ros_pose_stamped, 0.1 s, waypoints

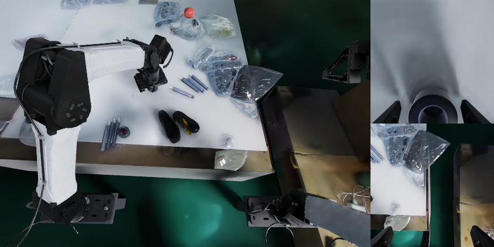R 270 -352 315, 47 1 -88, 0 -100 -1, 95. L 477 143 20, 36 19 -91, 44 -90 -1, 72. Camera 33 -5 548, 44 -1 -90, 2 -100 2
right_pose: {position: {x: 0.2698, y: -0.3522, z: 0.3153}, orientation: {x: -0.970, y: 0.000, z: -0.243, w: 0.005}}
right_gripper: {position: 0.0946}
left_pose: {position: {x: 0.4774, y: 0.1431, z: 0.0195}, orientation: {x: -0.953, y: -0.222, z: -0.199, w: 0.054}}
left_gripper: {position: 0.0722}

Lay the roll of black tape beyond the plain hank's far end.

left_pose: {position: {x: 0.4770, y: 0.1439, z: 0.0200}, orientation: {x: -0.954, y: -0.221, z: -0.196, w: 0.058}}
left_gripper: {position: 0.0296}
